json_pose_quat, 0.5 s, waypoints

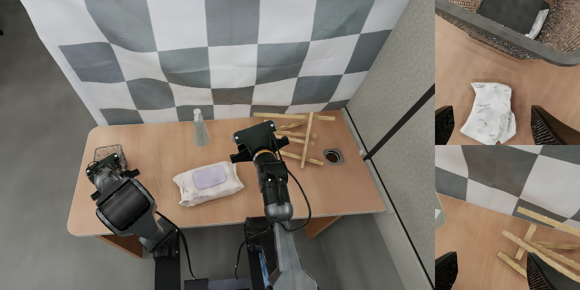R 234 -153 236, 80 1 -60, 18 -96 22, 59. L 194 317 44, 25 15 -96, 52 -86 0, 65. Camera -186 -31 913, 52 -1 -85, -6 -100 -3
{"right": {"position": [0.234, -0.153, 0.236], "rotation": [0.060, 0.883, 0.132, 0.446], "gripper": 0.059}, "left": {"position": [0.194, 0.317, 0.044], "rotation": [0.039, -0.952, -0.266, -0.145], "gripper": 0.065}}

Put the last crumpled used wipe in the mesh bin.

{"right": {"rotation": [0.061, 0.883, 0.133, 0.446]}, "left": {"position": [0.202, 0.323, 0.012], "rotation": [0.049, -0.949, -0.254, -0.182], "gripper": 0.064}}
